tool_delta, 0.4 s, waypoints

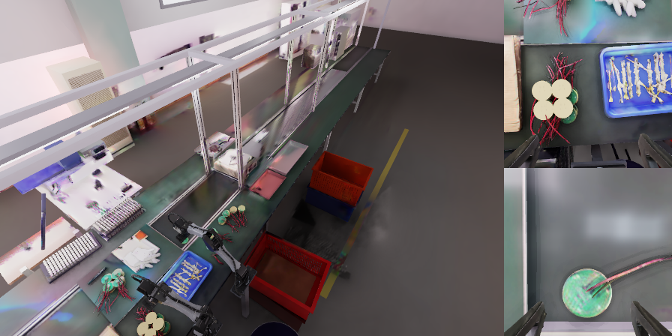R -538 1663 1009, -35 91 23, 55 0 84, 80. L -524 1395 485, -37 89 28, 57 -2 82, 93. Camera 1705, 0 68 74, 100 0 0

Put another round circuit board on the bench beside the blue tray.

R486499534500499501501 L500500500
